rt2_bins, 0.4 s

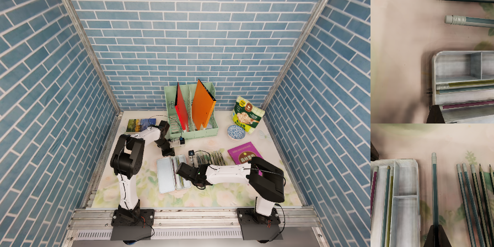R 232 10 56, 62 6 -78, 15 -99 5, 5. L 328 123 39, -9 -42 -90, -96 -20 19, 0. Camera -123 64 885, 64 -2 -77, -1 -100 1

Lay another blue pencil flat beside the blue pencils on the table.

0 133 107 116 129 128 129 255 128 128 128 128 128 128 255
